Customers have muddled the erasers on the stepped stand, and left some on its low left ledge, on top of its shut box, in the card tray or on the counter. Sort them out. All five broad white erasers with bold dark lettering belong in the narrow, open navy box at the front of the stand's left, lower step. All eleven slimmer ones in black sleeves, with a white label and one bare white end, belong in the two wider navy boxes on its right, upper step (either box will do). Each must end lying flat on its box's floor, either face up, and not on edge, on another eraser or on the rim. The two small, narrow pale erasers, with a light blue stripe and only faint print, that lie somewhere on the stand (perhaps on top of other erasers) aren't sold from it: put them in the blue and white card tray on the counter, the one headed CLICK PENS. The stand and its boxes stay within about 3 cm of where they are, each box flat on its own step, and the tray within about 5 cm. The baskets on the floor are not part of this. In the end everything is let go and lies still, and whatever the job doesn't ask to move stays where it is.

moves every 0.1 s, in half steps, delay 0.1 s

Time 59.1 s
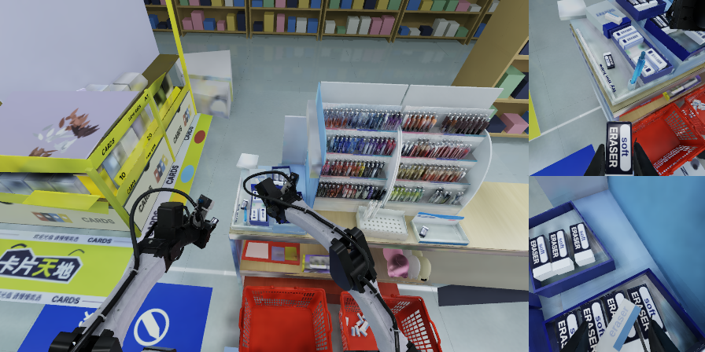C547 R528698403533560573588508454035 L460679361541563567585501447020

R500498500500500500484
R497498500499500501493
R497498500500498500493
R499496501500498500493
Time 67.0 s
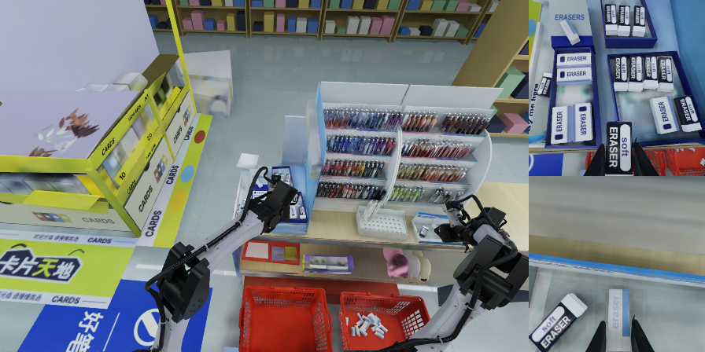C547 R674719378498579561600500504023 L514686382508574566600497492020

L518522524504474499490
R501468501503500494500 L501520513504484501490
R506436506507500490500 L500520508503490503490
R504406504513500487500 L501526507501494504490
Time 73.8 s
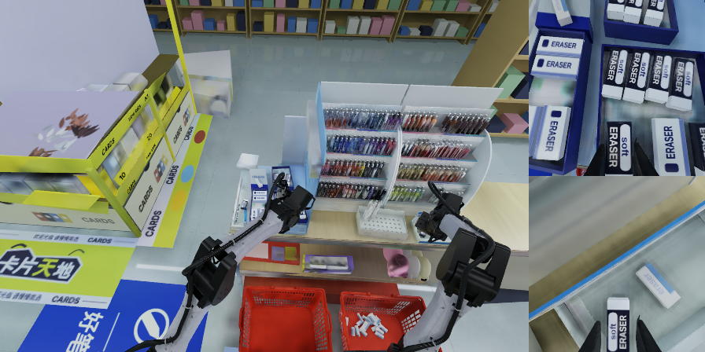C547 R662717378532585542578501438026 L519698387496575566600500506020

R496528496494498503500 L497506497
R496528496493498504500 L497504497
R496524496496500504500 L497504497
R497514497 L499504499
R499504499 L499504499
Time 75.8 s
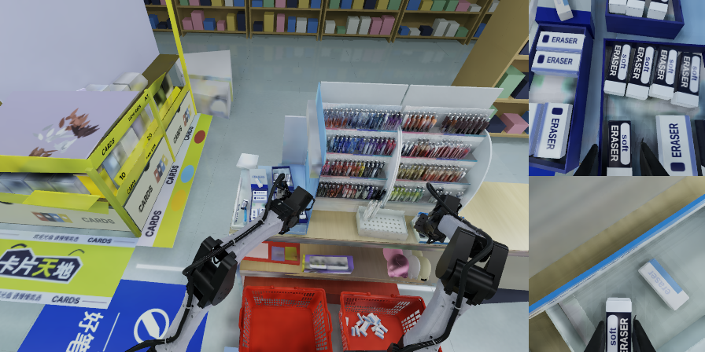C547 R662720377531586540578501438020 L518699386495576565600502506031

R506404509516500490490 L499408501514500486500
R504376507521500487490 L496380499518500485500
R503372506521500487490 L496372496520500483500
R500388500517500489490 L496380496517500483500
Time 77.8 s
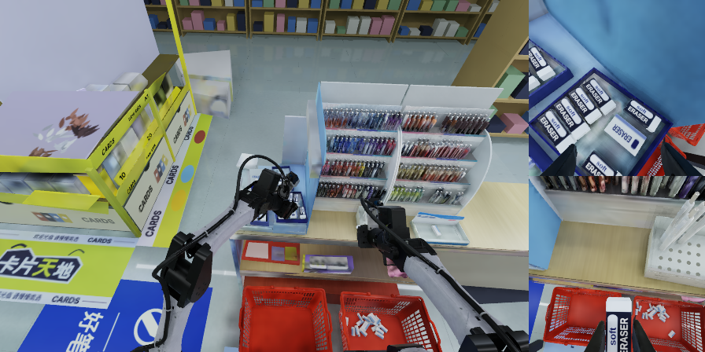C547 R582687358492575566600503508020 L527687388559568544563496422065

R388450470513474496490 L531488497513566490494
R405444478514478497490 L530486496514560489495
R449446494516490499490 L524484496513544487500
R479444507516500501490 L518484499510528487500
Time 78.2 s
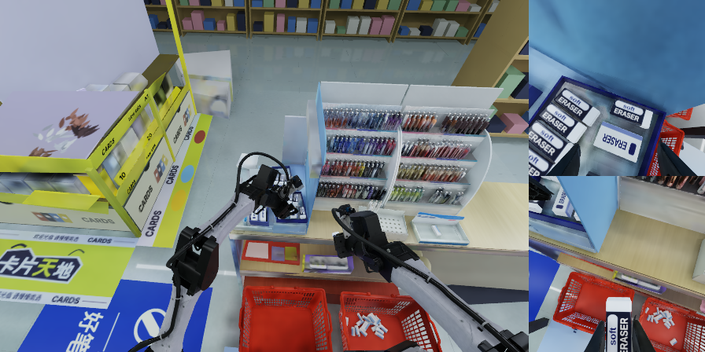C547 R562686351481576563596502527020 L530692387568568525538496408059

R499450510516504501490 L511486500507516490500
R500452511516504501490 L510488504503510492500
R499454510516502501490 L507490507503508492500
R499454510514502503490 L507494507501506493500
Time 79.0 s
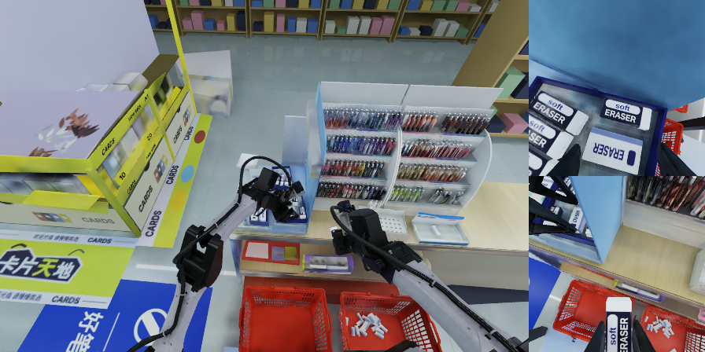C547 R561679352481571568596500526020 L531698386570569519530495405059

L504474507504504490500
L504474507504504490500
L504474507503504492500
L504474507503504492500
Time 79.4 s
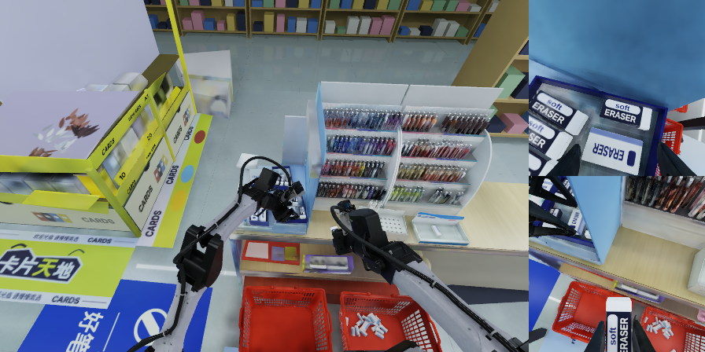C547 R561679353482571568597500526020 L531698386571568519530495405059

L504476507504504493500
L503484503503502494500
L503490500
L501494501
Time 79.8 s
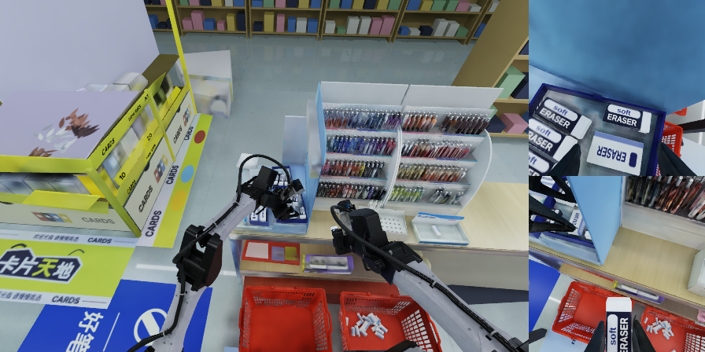C547 R561679353482570568597500526020 L532696387573566519529495404059

L500496500
L500496500
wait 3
L499504501
L499510501500500503500
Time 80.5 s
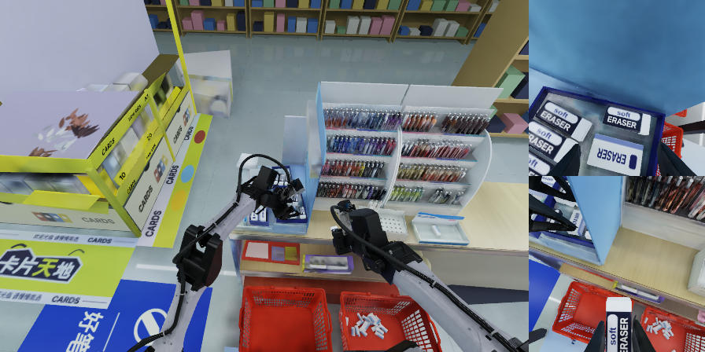C547 R561679353481570568597500526020 L532695388573565519528496404059

L497516500
L497522500
L497522500
L496522499497500506500
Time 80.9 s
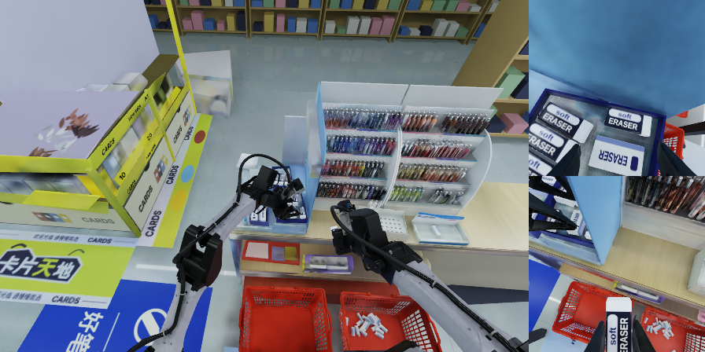C547 R561679353481570568597500526020 L532695388574565519528496404059

L494524497494500506500
L496522499496500504500
L497530500496500504500
L497538500494500506500
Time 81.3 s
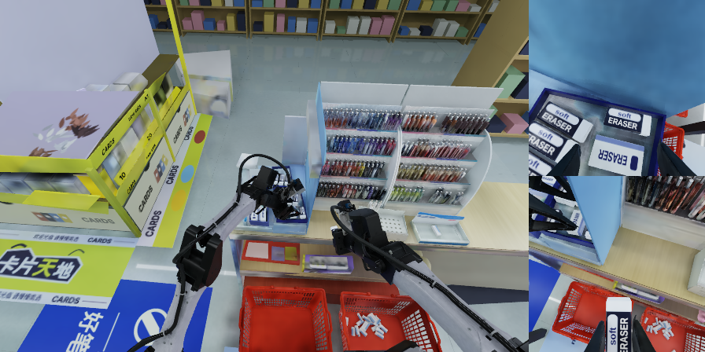C547 R561679353481570568597500526020 L532695388574565519528496404059

L497538500494500506500
L497532500496500504500
L497520500
L497514500
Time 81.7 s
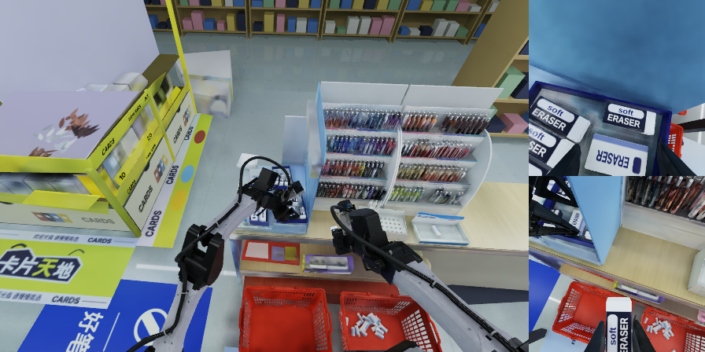C547 R561679353481570569597500526020 L532699388573566518528495404059

L497514500
L497514500
L497514500
L497512500
L497508500
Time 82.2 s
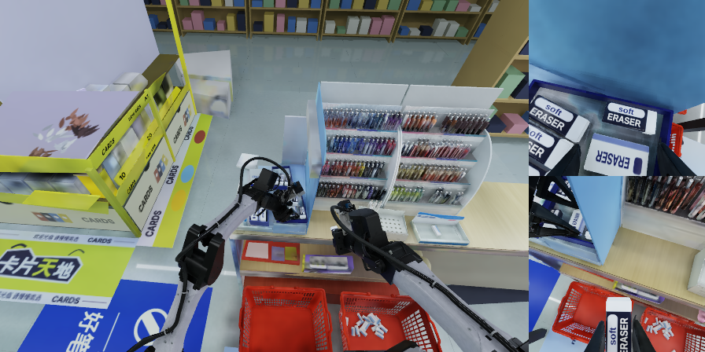C547 R561679353481570569597500526020 L532700388573567517528495404059

L497504500
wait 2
L500504500
L500508500
L500508500499498501495
L499506499499498501495
L499504499
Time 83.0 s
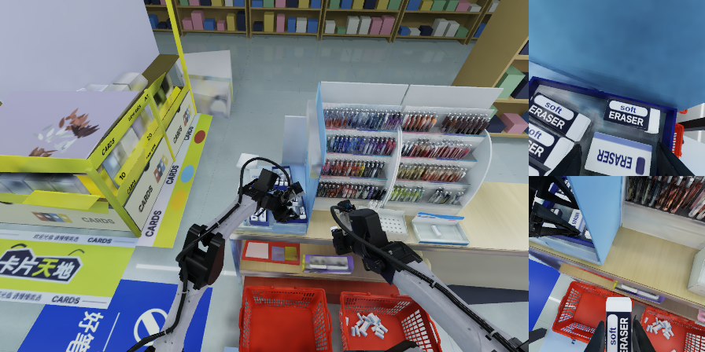C547 R561679353482571568597500526020 L532701388572567518528495404057

L500504497
L500504497
L500504497
L500504497497500500484
L501502499499500501484
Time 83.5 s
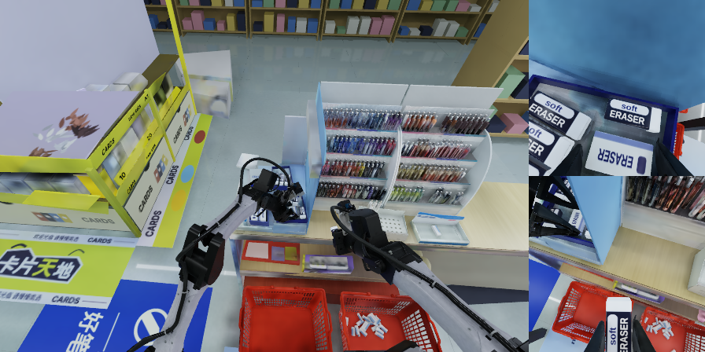C547 R561679353482571568597500526020 L532701388572567518529495404054

L501502499499500501488
L501502499500500500488
L501500499500500500488
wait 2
L501472499504500499490
L501440499509500494490
L501412499513500493490
L500386497518500490490
L500374494520500489490
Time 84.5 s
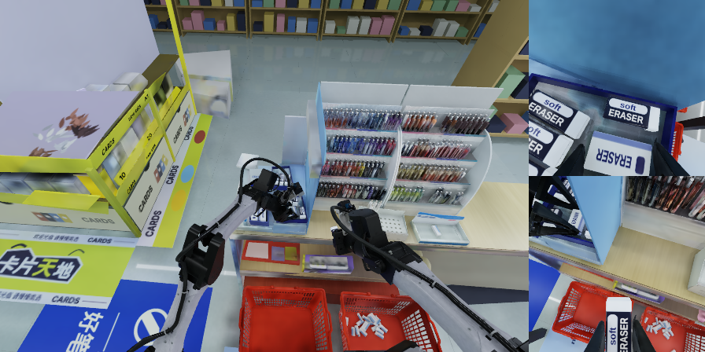C547 R561679353482571568597500526020 L531701388571568518529494404052

L501368496521500487490
L494394497518490490490
L487424501514478492490
L475448508509462494490
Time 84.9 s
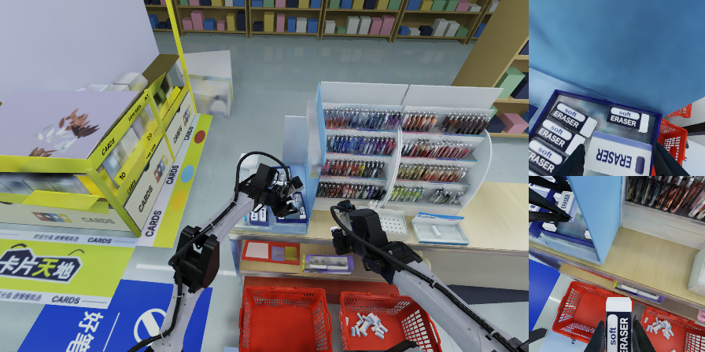C547 R561679353482571568597500526020 L530691388573565524531500405052

L463458514506450494490
L456458518504442496490
L455454520506438497490
L456450521507438496490
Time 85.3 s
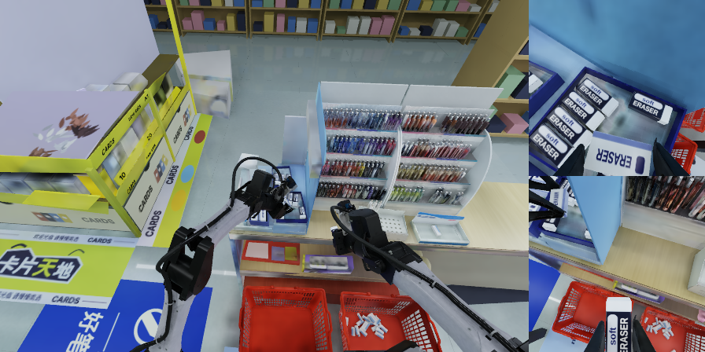C547 R561679353482571568597500526020 L524693390564565540553501415052

L456450521509436494490
L453452521509436494490
L452452522510434496490
L452450522511434494490
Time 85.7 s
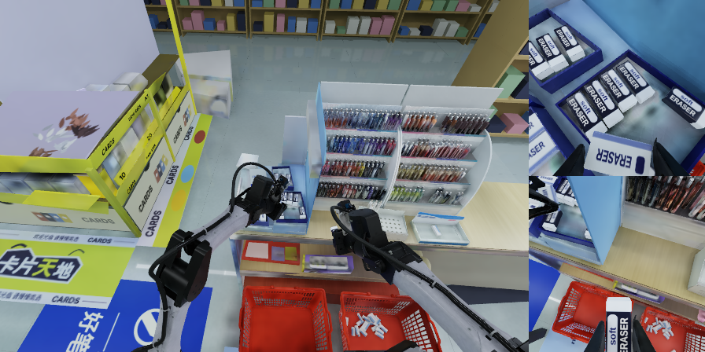C547 R561679353482571568597500526020 L517695393548567557575502434052

L452448522511434494490
L452444522513434493490
L455440522514434494490
L455442522513432496490
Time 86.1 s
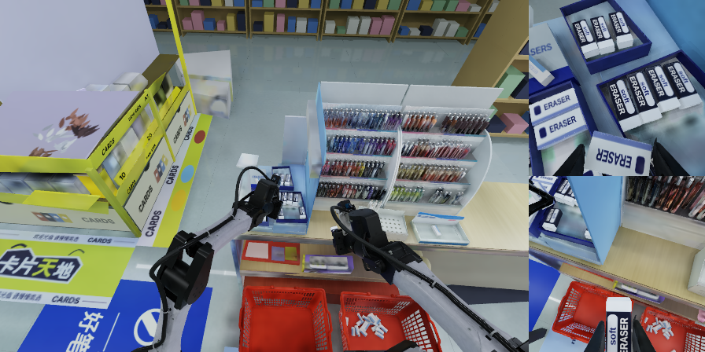C547 R561679353482571568597500526020 L510697396527568569592504460052

L457442525514432494490
L459442532517432494490
L457460531513432496490
L453476524511438497490
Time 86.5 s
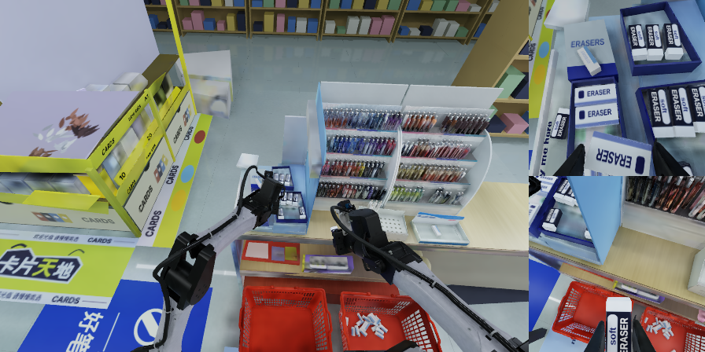C547 R561679353482571568597500526020 L503694398503568574599506491052

L453478521516444496490
L467480518516460496490
L484482518513476496490
L496486516511486497490
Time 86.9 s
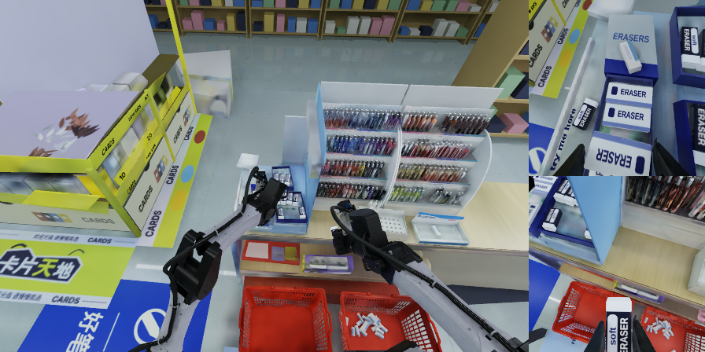C547 R561679353482571568597500526020 L497696399484567573599508514052

L501490513507492499490
L503492511507494499490
L503492511506496500490
L504490510506496500490
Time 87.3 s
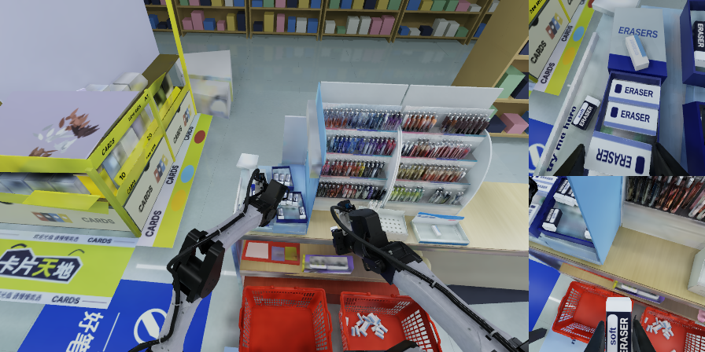C547 R561679353482571568597500526020 L496699400482567572598508517052

L506490511506496500490
L506484511508496500490
L504476513510498499490
L503470511510498499490
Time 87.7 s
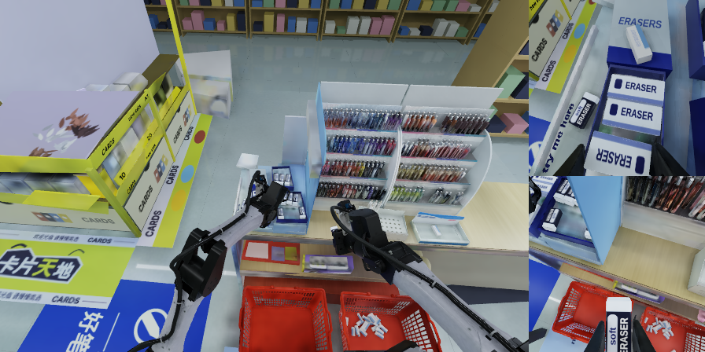C547 R561679353482571568597500526020 L496702400481568571598509517052

L504472510510498499490
L504472510510498499490
L504472510510498499490
L503474508507498499490
L504476507507498499490
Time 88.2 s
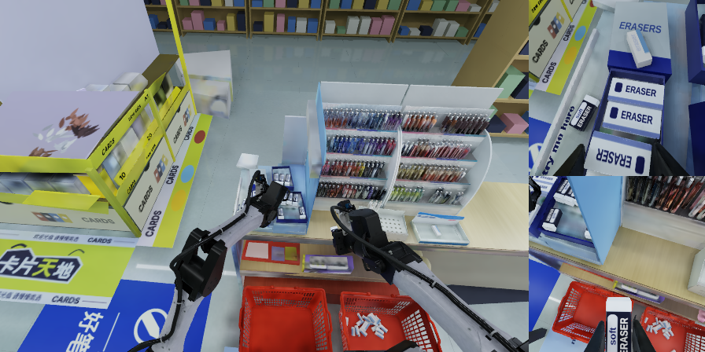C547 R561679353482571568597500526020 L496701400480567572598509518052

L506478506
L504486501
L504490501
L506492500
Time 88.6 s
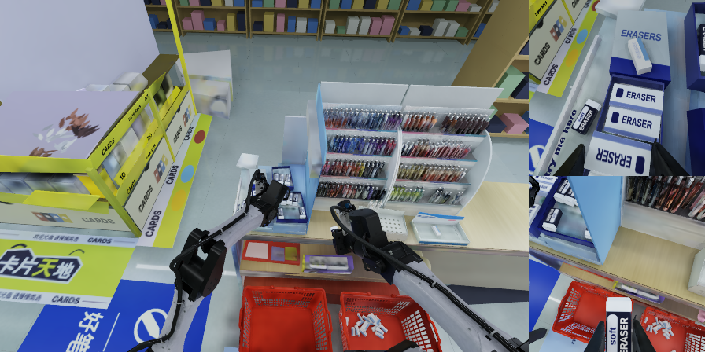C547 R561679353482571568597500526020 L496700401479565573598509519052

L504492501
L503494500
L500494500
hold
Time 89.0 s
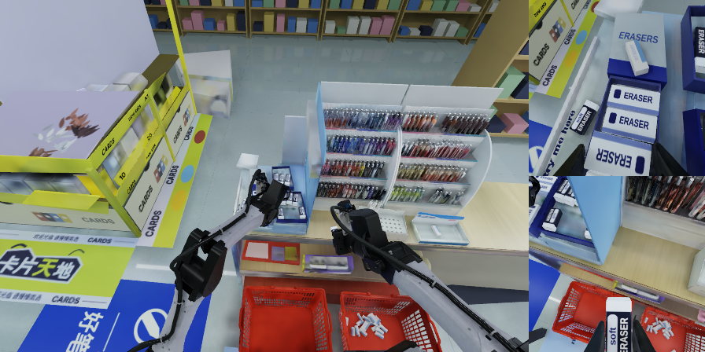C547 R561679353482571568597500526020 L497699401480565573598509519052

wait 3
L501506496497498494490
L504514496497494489490
L504518496496496490490
L504524496494498494490
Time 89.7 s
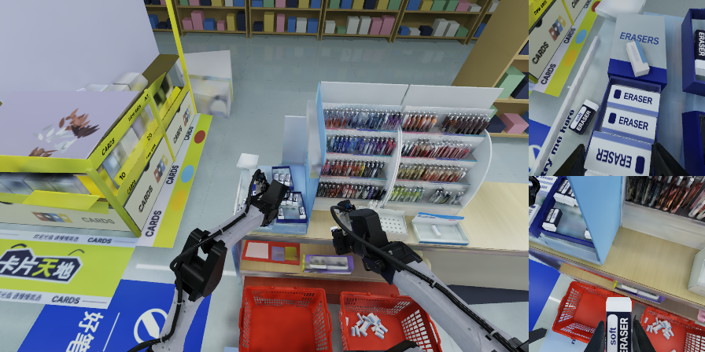C547 R561679353482571568597500526020 L497699401480565573598506521052

L503526497494500497490
L503528497493502499490
L503528497492502500490
L503528497492502500490
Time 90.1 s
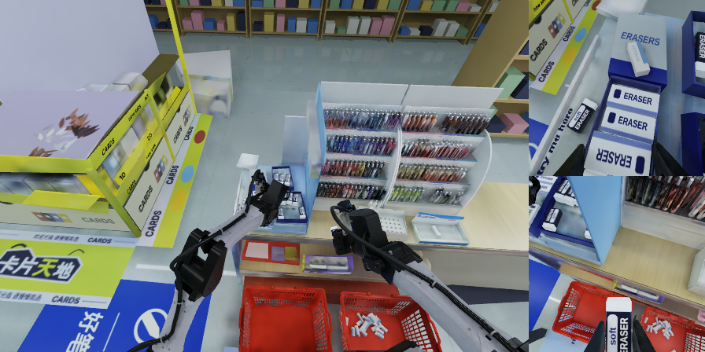C547 R561679353482571568597500526020 L497699401480565573597504523052

L503526497493502501490
L501528496493502501490
L501530496493502501490
L501530496493502501490
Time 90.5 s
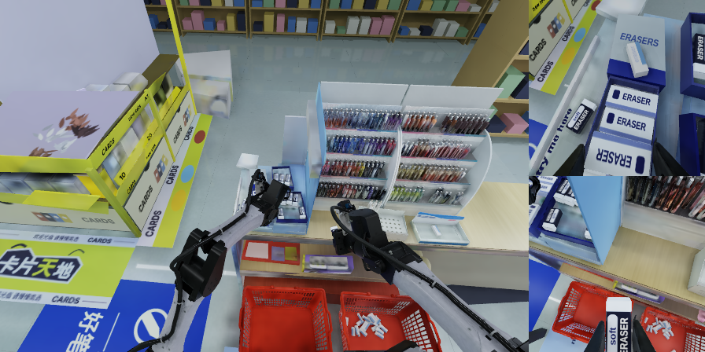C547 R561679353482571568597500526020 L497699401481565573597503523052

L500528497493502501490
L499522496494502503490
L499512499
hold
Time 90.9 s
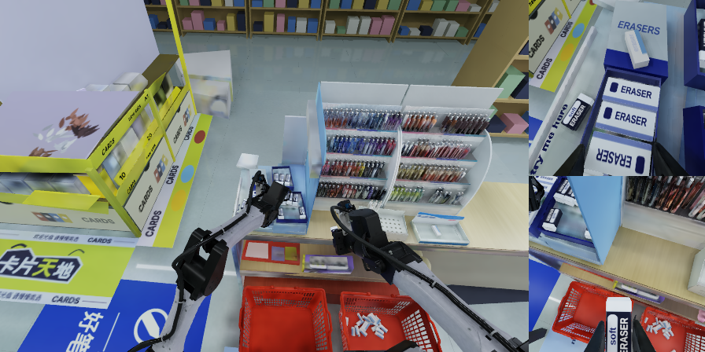C547 R561679353482571568597500526020 L497702401481567572598504521052

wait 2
L499504499
L499506499
L499506499
L499506499
L499506499499500501514
L499506499499500501509
L499506499499500501505
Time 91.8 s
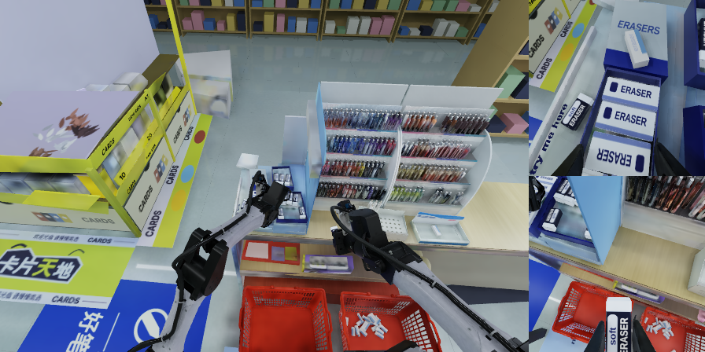C547 R561679353482571568597500526020 L498702401482567572598504521057

L499506499
L499506499
L499504499
L499504499
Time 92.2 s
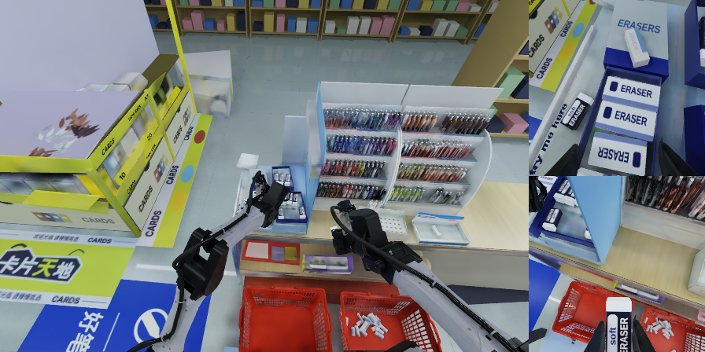C547 R561679353481571568597500526020 L498703401481567572598504521061

hold
L500472500506500497500
L500440500510500493500
L499412499514500492500
L499382499518500487500
L496374496520500486500
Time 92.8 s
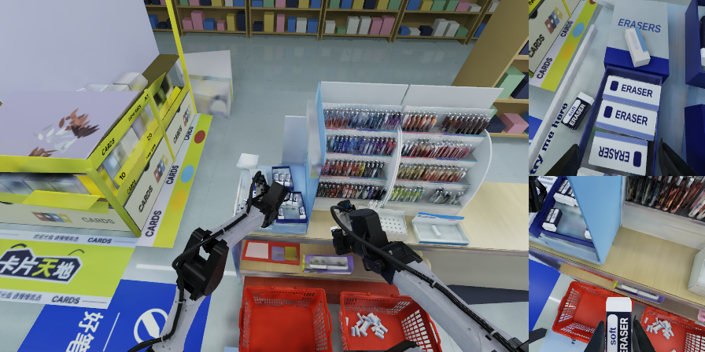C547 R561679353481571568597500526020 L497702401482567572598504521061

L494378494518500487500
L499396504516512493505
L504410516513524496505
L503422528516538496509
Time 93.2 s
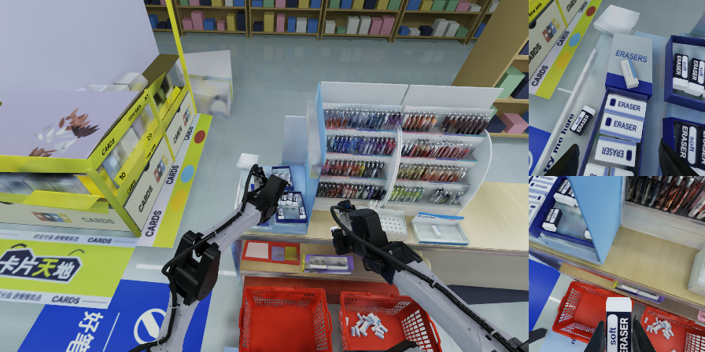C547 R561679353481571568597500526020 L498690401486563576598499519063

L493428538518548496507
L484444541518556499510
L487460538518562501507
L500474534518566501500
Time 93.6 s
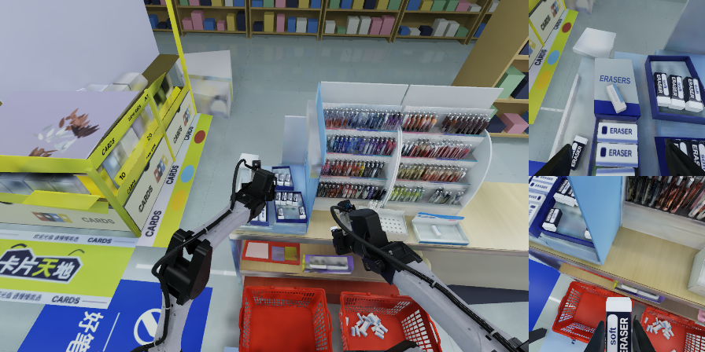C547 R561679353481571568597500526020 L496686409504556583600496499073

L511482531518568501500
L521480530520570500500
L525490528518570501500
L524506530514570503500
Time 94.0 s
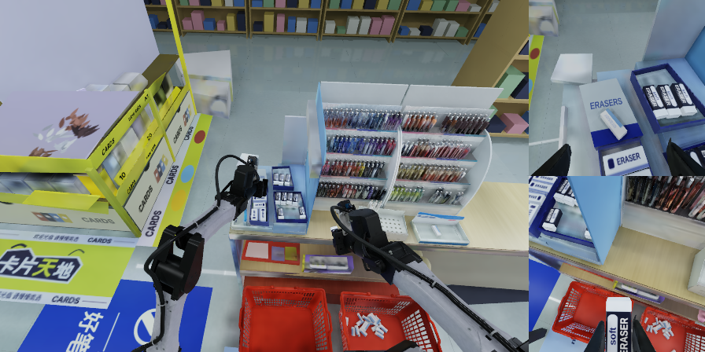C547 R561679353481571568597500526020 L495685416528548583595497470075

L524508533514570503500
L523480537521570499495
L523460537524572496495
L521462527523566497492
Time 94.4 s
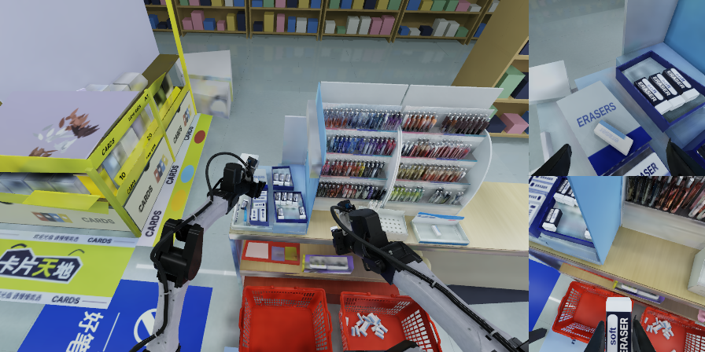C547 R561679353481571568597500526020 L496692423551547573582500443073

L521472518521560496495
L520484506516542496495
L517486500511528494500
L514486497507518496500
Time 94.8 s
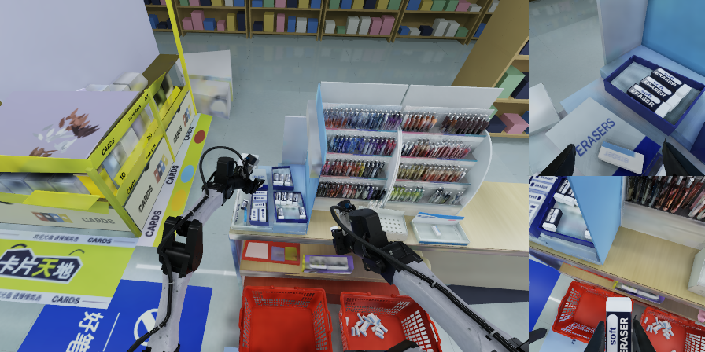C547 R561679353481571568597500526020 L497694426567543561566503425067

L508484503507512496500
L504486504506508497500
L503490506503506497500
L501490507504504496500
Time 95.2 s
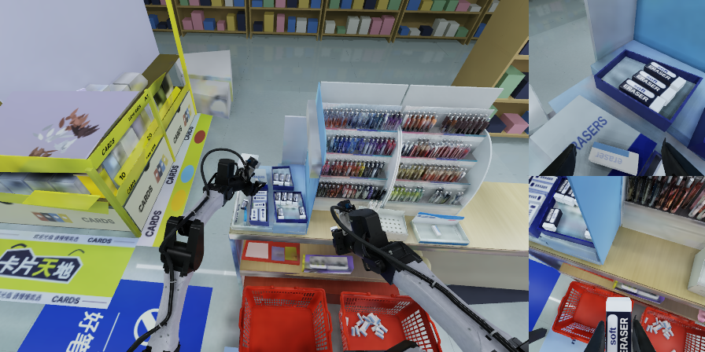C547 R561679353481571568597500526020 L498697426569543558563503422066

L500488506504504496500
L501482504504504496500
L501478504504504496500
L501476504504504496500
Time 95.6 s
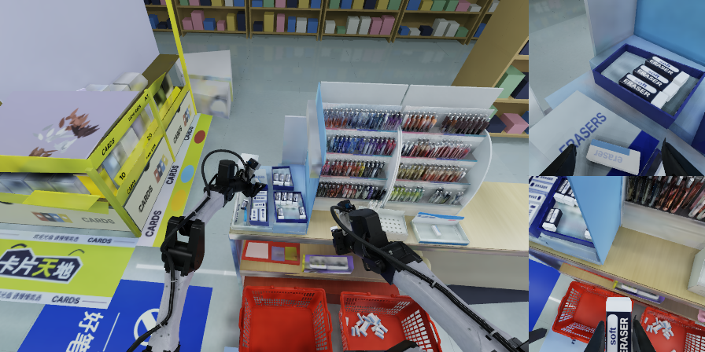C547 R561679353481571568597500526020 L498699426569544557563502422066

L500476506507504496500
L501474504507504496500
L501474504507504496500
L500476506506504497500
L500478506506502497500
L499486504
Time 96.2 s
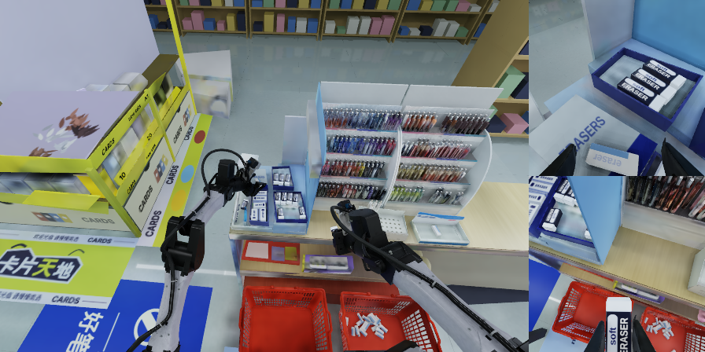C547 R561679353481571568597500526020 L499697426571542557562503421066

L497496500
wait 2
L496510501499500504500
L493522501500498508500
L493528501500498508500
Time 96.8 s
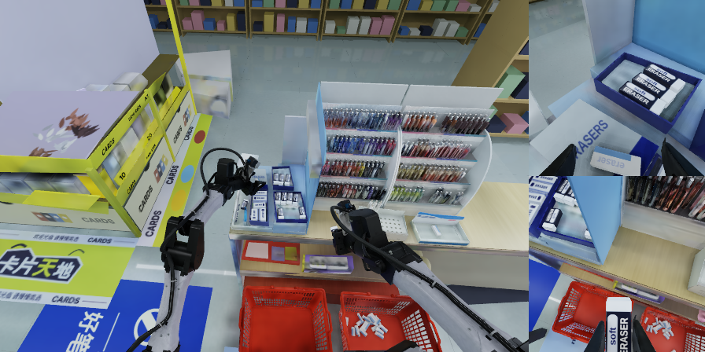C547 R561679353481571568597500526020 L498696427571541557561504421066

L494538503496498507500
L494540503494498506500
L494540503494496506500
L494526503496496504500
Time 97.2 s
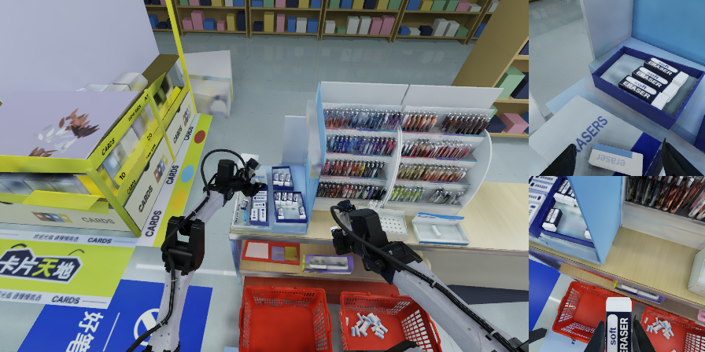C547 R561679353481571568597500526020 L498699427571543556560505420066

L494514503
L494514503
L494514503
L494512503
L494512503
L494512503
L496510501
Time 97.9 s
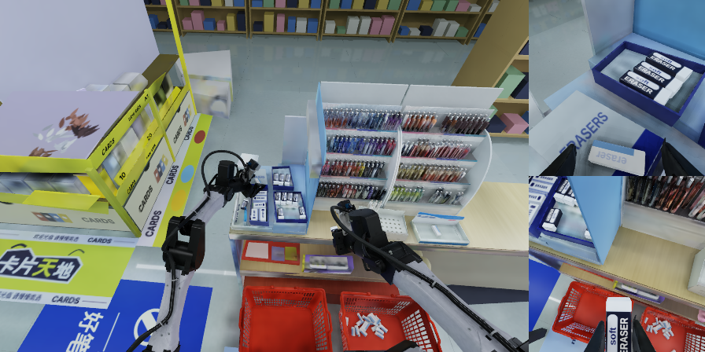C547 R561679353481571568597500526020 L498700427570544556561505421066

L499508501
hold
hold
hold
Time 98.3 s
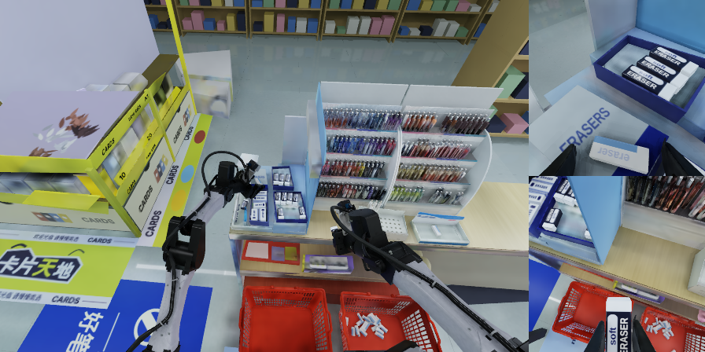C547 R561679353481571568597500526020 L498702427569545557562505421066

hold
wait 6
L501498499500500500470
L500498500500500500470
L501498499500500500485
